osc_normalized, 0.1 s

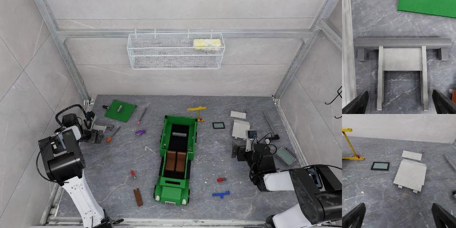R 373 -270 89, 92 3 -40, 5 -100 4, 94. L 462 470 22, 54 -7 -84, -16 -99 -2, 92. Camera -111 65 899, 63 0 -78, 0 -100 0

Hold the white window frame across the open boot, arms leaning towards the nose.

[0.000, 0.000, 0.000, 0.000, 0.000, 0.000, -1.00, 0.001, -0.002, 0.000, 0.000, 0.000, 0.000, -0.99]
